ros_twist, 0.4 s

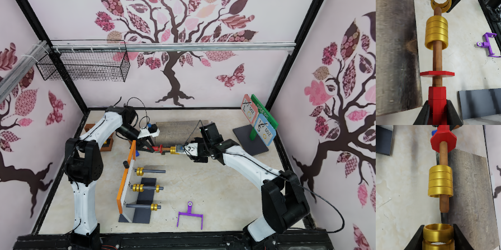R 343 -74 146, 41 54 -73, 89 -5 46, 36. L 371 101 133, -23 -70 -68, -97 13 20, 20. Camera -124 -51 889, 64 -2 -77, -2 -100 0

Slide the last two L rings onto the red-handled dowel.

right_twist: {linear: {x: 0.001, y: 0.001, z: 0.000}, angular: {x: 0.00, y: 0.00, z: 0.00}}
right_gripper: {position: 0.030}
left_twist: {linear: {x: 0.000, y: 0.000, z: 0.000}, angular: {x: 0.00, y: 0.00, z: 0.00}}
left_gripper: {position: 0.000}
